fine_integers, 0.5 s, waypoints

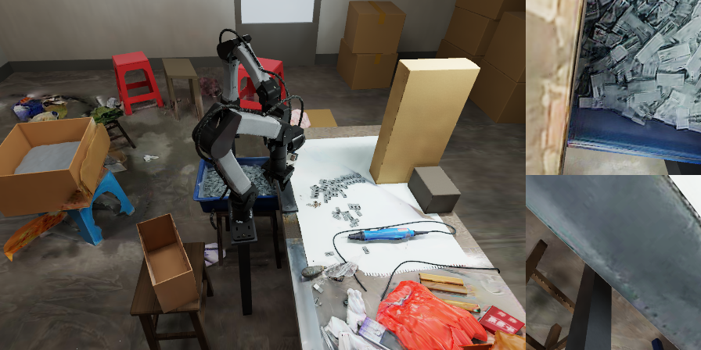R 141 -221 307, 1 1 -100, 71 -70 0, 45. L 154 101 277, -2 4 -100, -99 -12 2, 11. Camera -40 -1077 1091, 11 76 -64, 99 -15 0
14071,-22128,30747,-28937,-12167,-187,4488,15443,10131,27735,-23347,20778,673,1129

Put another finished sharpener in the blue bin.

19551,-12628,31551,-31130,-4535,209,4610,9050,11469,21127,-23524,20818,192,0
